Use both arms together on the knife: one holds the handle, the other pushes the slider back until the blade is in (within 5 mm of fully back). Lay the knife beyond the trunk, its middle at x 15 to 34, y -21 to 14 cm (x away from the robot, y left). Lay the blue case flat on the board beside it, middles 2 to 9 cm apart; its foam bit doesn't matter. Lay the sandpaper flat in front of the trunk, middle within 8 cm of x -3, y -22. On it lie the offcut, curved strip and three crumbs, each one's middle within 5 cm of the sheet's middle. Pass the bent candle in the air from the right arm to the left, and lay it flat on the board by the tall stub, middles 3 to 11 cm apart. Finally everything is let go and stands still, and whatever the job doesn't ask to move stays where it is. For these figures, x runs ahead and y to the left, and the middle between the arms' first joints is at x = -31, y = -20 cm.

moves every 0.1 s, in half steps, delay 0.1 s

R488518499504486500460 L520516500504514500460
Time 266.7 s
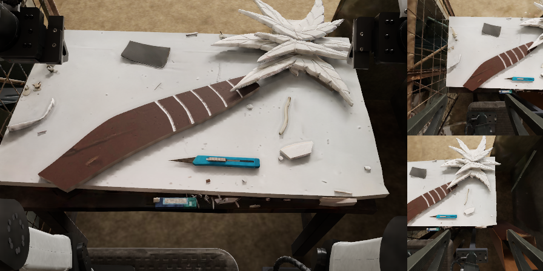C558 R569598349502588548600499497094 L436600350501589545600499500094

R476536498506472501460 L540532498510528499460
R464548497510458501466 L561544495516542499466
R458538500520450502485 L572534498524550496485
R455530506526446502492 L578526507531554495493
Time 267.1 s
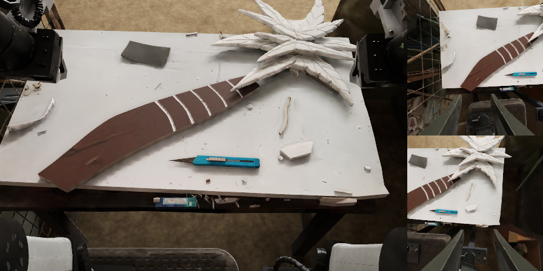C558 R566607347495590544600502508045 L441609348506590543599499489044

R455528508528446502500 L579526511531556493500
R457530510528444502500 L581530513531558491500
R455532510528444504500 L583528511531558491500
R455532510528444504500 L584526509531560489500
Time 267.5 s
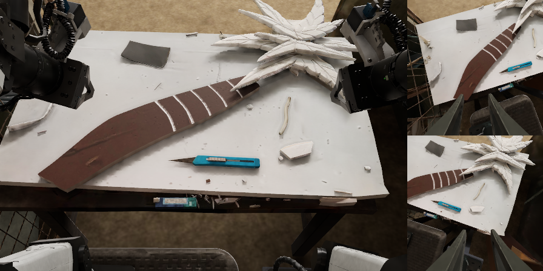C558 R560616346481587546595504532041 L452618347520586547594498465040

R453530510528444506500 L585524510531560487500
R453530508527444508500 L586524508531560485500
R453530506527444508500 L588526506530560483500
R453532504527442510500 L588524504530560481500
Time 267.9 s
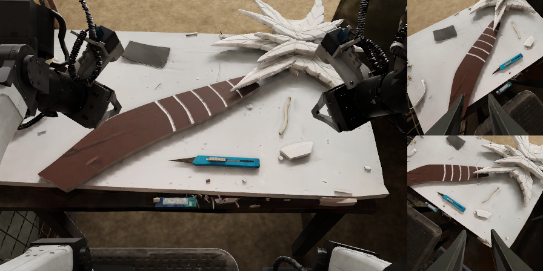C558 R554625345466583544583505555041 L462627347536581547581497442040

R451534504525442510500 L588524504528560480500
R451538504523442512500 L588524502528560478500
R451544504519444514500 L590526502526560476500
R448546501517442516500 L588532500522560476500
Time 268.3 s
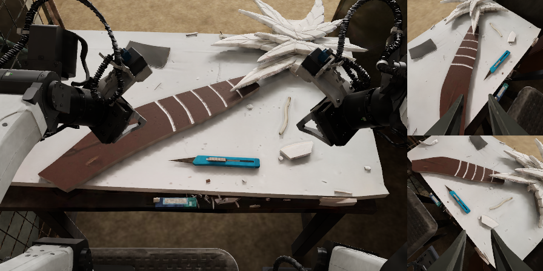C558 R548633345452579539566504575041 L474634346553574541564497423040

R448546497517442516500 L588532500520560476500
R444544495517442518500 L589530498520560474500
R442546493517442518500 L589530496519560472500
R443548491514442519500 L587532492517560471500
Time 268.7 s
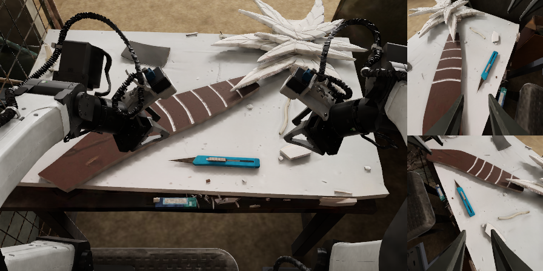C558 R543642345439575527545504589041 L485643346568567528541496409040

R443550489512442519500 L585534489515560471500
R457530490511458517500 L563516488514544475500
R461528489509464517500 L553516487512540477500
R465526487509468517500 L547514486510536477500
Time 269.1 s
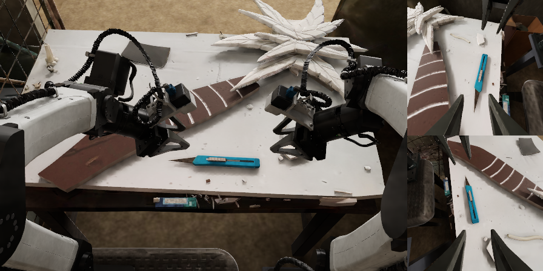C558 R537651345431571514523503597041 L495651346578561513518497402040

R463534485505470516500 L547524486506534478500
R465532485503472514500 L543520486504532480500
R471516485501480512500 L533500489506524482500
R477512488501486512500 L525498492505518484500
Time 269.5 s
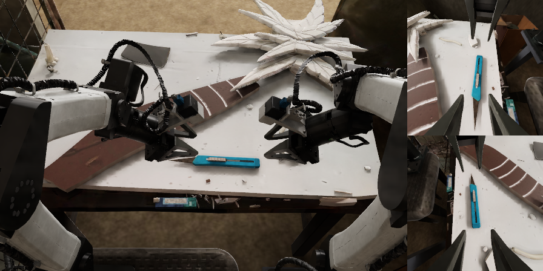C558 R534657344428569507510501599041 L500657345582557503506497400040

R481510488499492512500 L520496496505514484500
R481514486497494512500 L520502496503512486500
R481516484495494512500 L519506492499510488500
R481514484495494512500 L517506487499510488500
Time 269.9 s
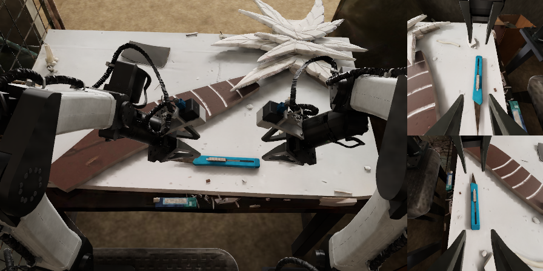C558 R534659345427568506507499600041 L501659345583555502502500400040

R481514486495494512500 L515508485497510488500
R481512484495494512500 L514512483495510490500
R481508484495494510500 L514508481495510490500
R481502482495496510500 L512502479495510490500
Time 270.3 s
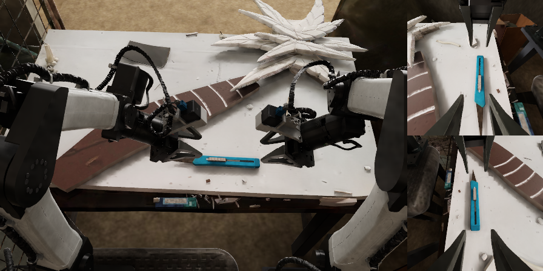C558 R534662345427568505506499600041 L502661346584554502501501400040

R481498482495496510500 L512498479495510490500
R483498482495496510500 L510498479495508492500
R483496482493496509500 L510498479495508492500
R483496482493496509500 L510498479495508492500
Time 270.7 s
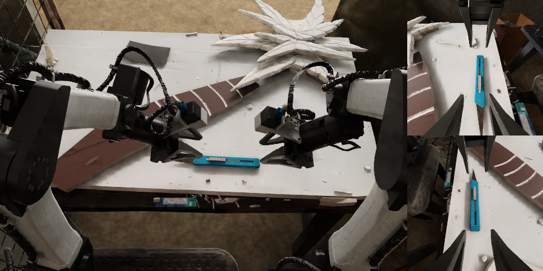C558 R533662345427568505505498600041 L502661346584554501500502400040

R485496483493498509500 L508498483495506492500
R489498485493498507500 L505498488494504495500
R495498488493500505500 L503498492
R497498492494500503500
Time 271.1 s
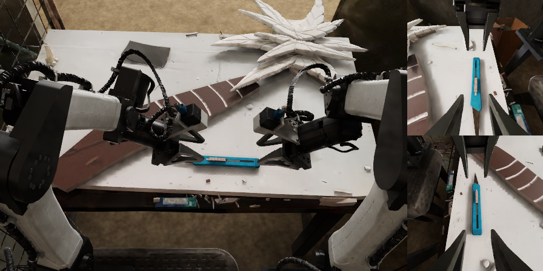C558 R532662344424565504504499600041 L503661344586551498497500400040

R499498492
R501500494
hold
hold
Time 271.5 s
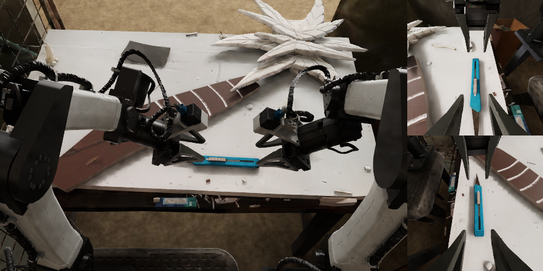C558 R531662343423564502504501600041 L504661344586550497497500400040

hold
hold
hold
hold
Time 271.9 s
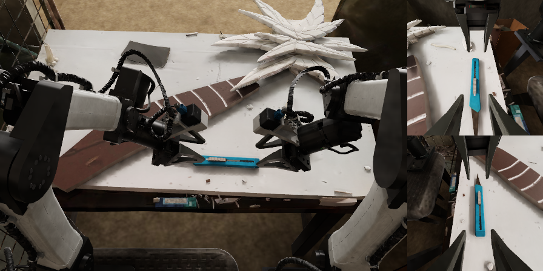C558 R531662342423564502504502600041 L503661344586550497497499400040

hold
hold
R499512510501502506500 L518504506502502502478
R498526518503504514500 L536508507502504502478
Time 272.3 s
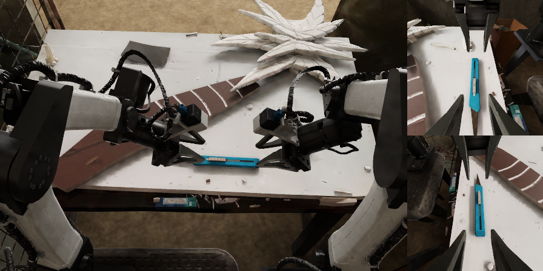C558 R531662342423564502504502600041 L504661343586550497497499400035

R496536518503502514500 L539520509502504504488
R500534520509502509500 L530526521
R502522518514502505500 L517524530508494503500
R505520514514502501500 L509520531508492503500
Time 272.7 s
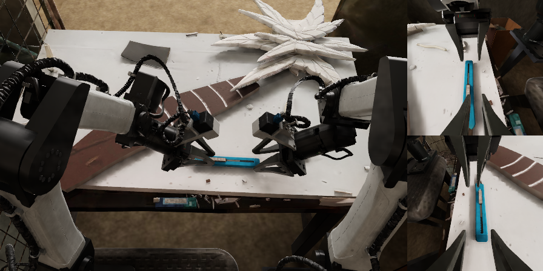C558 R530667342420560499504507600041 L509664341585551490491496400018

R505522512512502501500 L504516526510494501500
R505520510510502501500 L502514522508494503500
R507516511510504501500 L500516518506494503500
R507514513510504501500 L499520514506494503500
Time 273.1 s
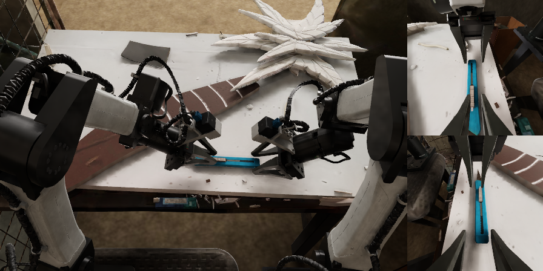C558 R530670342419559499503505600041 L510666343586551492492498400018

R507514513510504501500 L497522512504494502500
R505514512508502501500 L495522508504496502500
R505514510508502501500 L495522506502496504500
R505514508508502501500 L493520505502496502500
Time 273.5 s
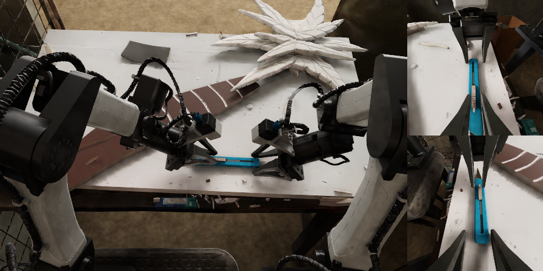C558 R530671342419559500504505600041 L510668343586551493492498400018

R507512509508502499500 L493520505504496502500
R507512509508502497500 L493518505504496502500
R509512509508502497500 L493514505504496502500
R509512509506502497500 L495512508504496502500
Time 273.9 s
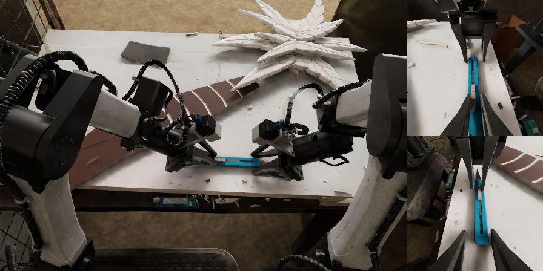C558 R530672342418558501504504600041 L510669343586551492492498400018

R509512507506502497500 L493512507504494502500
R507512507506502497500 L493512505504494502500
R508510505505502494500 L495510506502496504500
R508510505503500494500 L497508506
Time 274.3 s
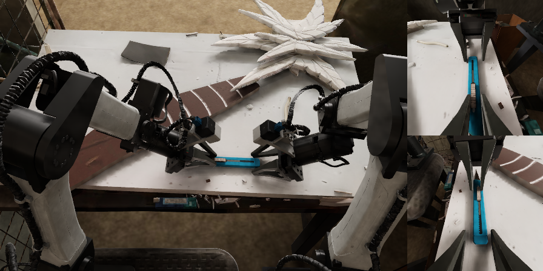C558 R530672343417556503505502600041 L510669343586551494493500400018

R508510505501500492500 L495508506
R508510503501500492500 L495506506
R506508503501500494500 L498506504
R506508501501500494500 L498506502
R506508501499500494500 L498506504
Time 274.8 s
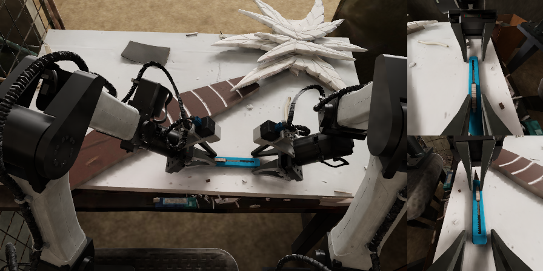C558 R530672343417556503505501600041 L510669343586551494493500400018

R506508501499500494500 L498506504
R506508501499500494500 L498506504
R506508501499500494500 L498504502
R506508501499500494500 L498504500
R506508501499500494500 L498504500
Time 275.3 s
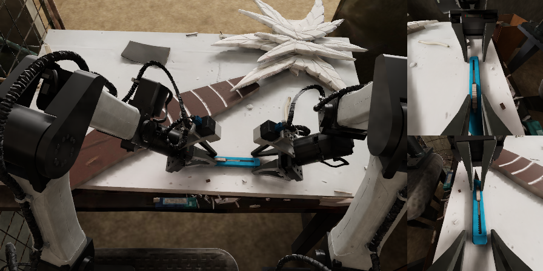C558 R530672343417556503505501600041 L510669344586551494493500400018

R506508501499500494500 L498504500
R506508501499500494500 L498504500
R506508501499500494500
R506508501499500494500
R506508501499500494500
R506508501499500494500
R506508501499500494500
R506508501499500494500
R506508501499500494460 L498502502500498500482
R506508501499500494460 L498504504500498500482
R506508501499500494478 L498504496498500500494
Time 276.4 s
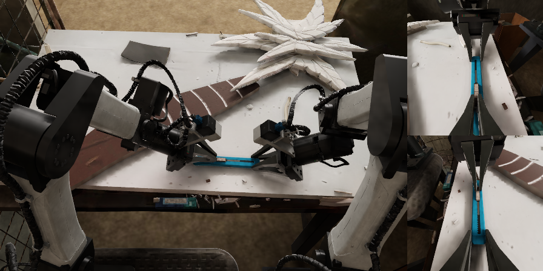C558 R530672343417556504505501600023 L510669344586551495494501400006

R506508501501498494478 L501504494498502500495
R506508501501498494478 L511504493498502498495
R506508501501498494490 L523502494
R506508501501498494490 L537502495
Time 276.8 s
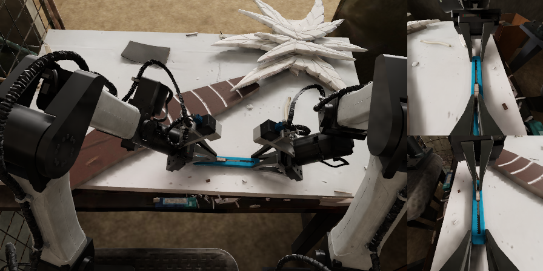C558 R530672343417556504505501600023 L510669345586551495495500400006

R504508500501498494490 L549504492500502496495
R504508500501498494490 L559502493
R504508498501498494490 L563502491499502494495
R502508498499498494490 L551504492499502494495
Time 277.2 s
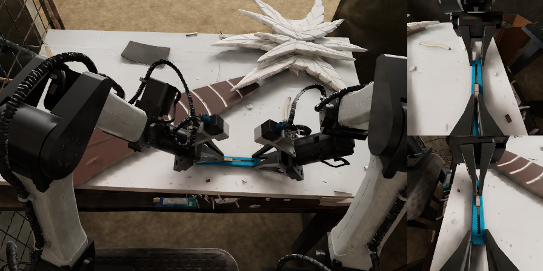C558 R530672344417556504506501600023 L515669345586551496495500400006

R502508498499498494490 L549502492499502494495
R500508496499498494490 L545504492
R500508496499498494490 L539504491
R500508496499498494490 L531504493
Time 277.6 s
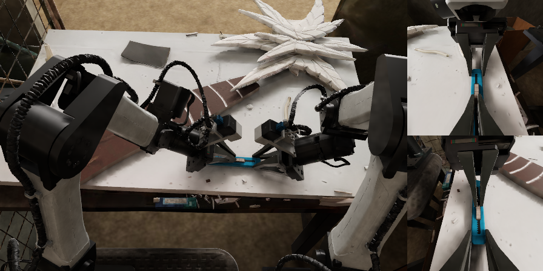C558 R530672344417556504506501600023 L521669344587549495495500400006

R500508496499498494490 L529504492498502496495
R500508496499498494490 L525504492
R500508496499498494490 L525504492
R500508496499498494490 L527504492
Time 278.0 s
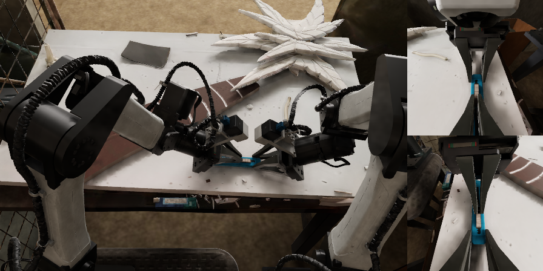C558 R530672344417556504506501600023 L524669344587548495495500400006

R500508496499498494490 L527504492498502496495
R500508496499498494490 L523504492
R500508496499498494490 L519504492
R500508496499498494490 L515504493
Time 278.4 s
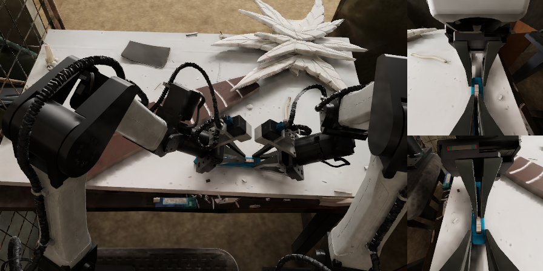C558 R530672344417556504506501600023 L526669344588548495495500400006

R500508496499498494490 L515504493
R500508496499498494490 L515504493
R500508496499498494490 L515504491
R500508496499498494490 L515504491
R500508496499498494490 L515504491
R500508496499498494490 L515504493
R500508496499498494490 L515504493
R500508496499498494490 L515504491
R500508496499498494490 L515504491
R500508496499498494490 L515504493
R500508496499498494490 L515504493498502498540
R500508496499498494490 L515504491498502498540
R500508496499498494490 L511504491498502498540
R500508496499498494490 L509486489499506494540
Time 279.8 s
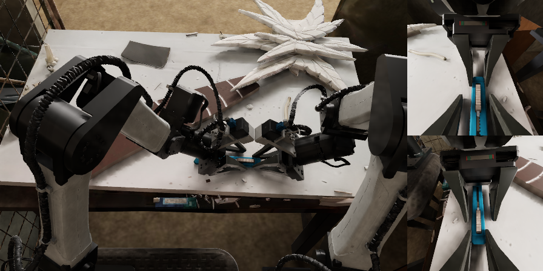C558 R530672344417556504506501600023 L527672345587550497497500400048

R500508496499498494490 L503488490499504494540
R500508496499498494490 L503488490499504494523
R502508496499498494490 L503488490499504494507
R502508496 L503488492500504496500
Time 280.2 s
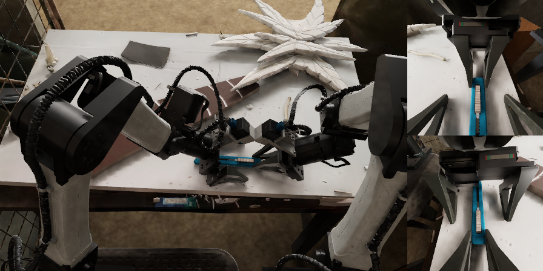C558 R530672344417556504506501600023 L527672344587549497497499400093

R502508496 L503488492500504496500
R502506496 L503488492500504496500
R502508496 L503490492500504496500
R502508496 L486466495
R502508496 L470444497
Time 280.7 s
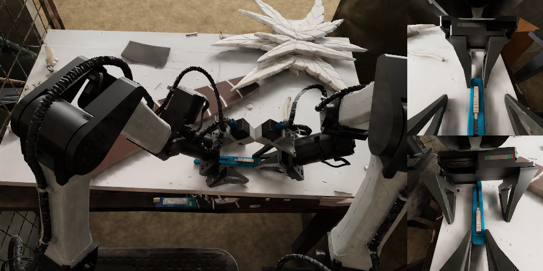C558 R530672344417556504506501600023 L527672343587549496496498400094

R502508496 L461420509502496498500
R502508496 L460404523506490497500
R502508496 L468422525506488499500
R502484496 L467450537504476500500
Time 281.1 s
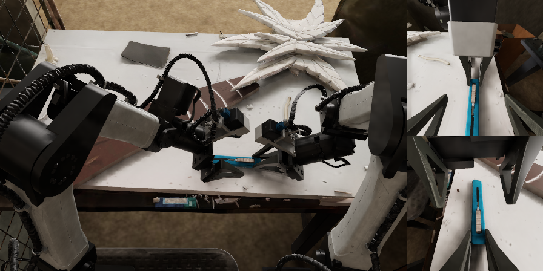C558 R530672344417556504506501600023 L523661343588548497498498400094

R502460496 L465470553502464504500
R512432499501502494490 L460482567502454504500
R518406500498508496490 L459482575506450505500
R514396499498512504490 L465478575512454503500
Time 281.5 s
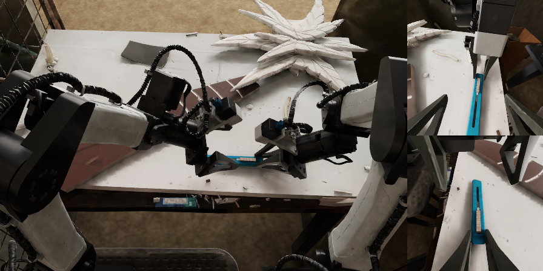C558 R532670344421562505506499600023 L519659346586550506511494401094

R526392498495526514490 L464474585514450503500
R536390497494536522490 L460470593516444503500
R520406496494530524490 L467470581516454501500
R520410498498532526490 L462468585518452502500
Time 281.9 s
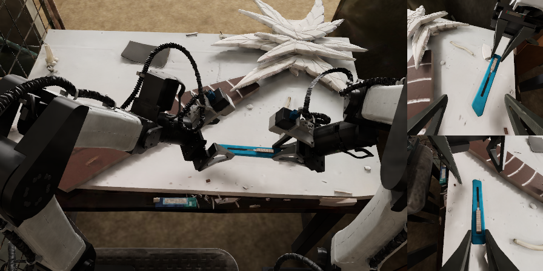C558 R541662345427567515517497598023 L514660352581554522531492405094

R524414498500536526490 L458466591518446502500
R540410502502544526490 L449466598518440504500
R544408502504548526490 L445462604518434504500
R538414497502548528490 L443460605518434504500
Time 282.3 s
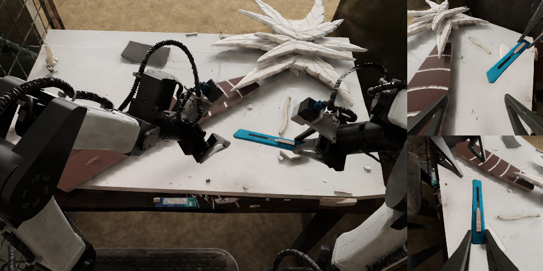C558 R552657346433568529536496593023 L510661359573557537550493414094

R536416497502546528490 L442458607518432502500
R530420497504542528490 L440454609518432502500
R524424496506538529490 L442450613518430502500
R502432496508524527490 L441448617518430502500
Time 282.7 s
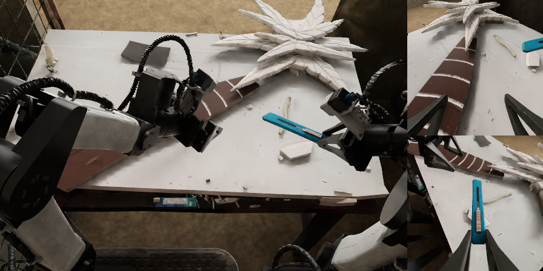C558 R563651347442568545558496581023 L504662368558561554571495430094

R484440499508512527490 L442454615518430504500
R470446499510504525490 L440466607512430503500
R468448499510500525490 L437474601510430505500
R468448499510500523490 L433474597508430505500
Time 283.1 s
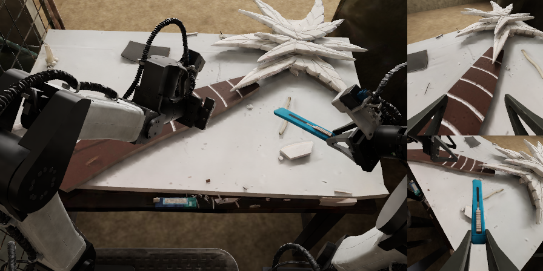C558 R566650347445568549565498576023 L498659380539560569588497453094

R468448499512500523490 L431474594508430505500
R470450501512498523490 L432476590506430505500
R472456504512498521490 L430480586505430507500
R477466506510498519490 L428480584505430507500
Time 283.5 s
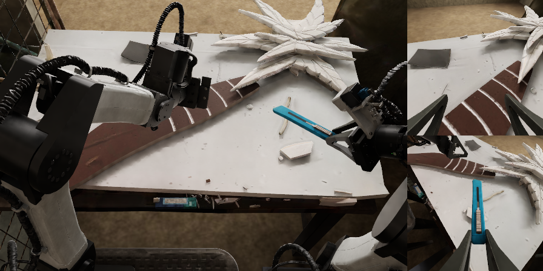C558 R565647346444566550566500575023 L492658391518562577598497479094

R485470509511498515490 L427482580503430506500
R489476509511498511490 L425482578503430506500
R495482510509498507490 L425482576503430506500
R497490508506500503490 L424484570503430508500
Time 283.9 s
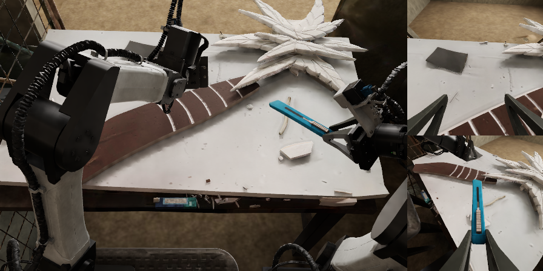C558 R563644346439561551565502576023 L487658401497564577600497506094

R502494504 L418488567501428508500
L412490565501428508500
L408490560499428508500
L409494556499428510500
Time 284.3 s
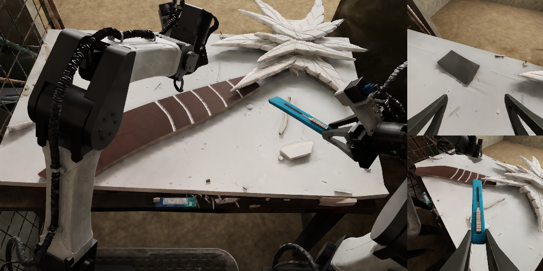C558 R562643346438559552565502576023 L482657412476565572594496534094

L409496552497428510500
L414504543495432512500
L415510529495440514500
L418514515493448515500
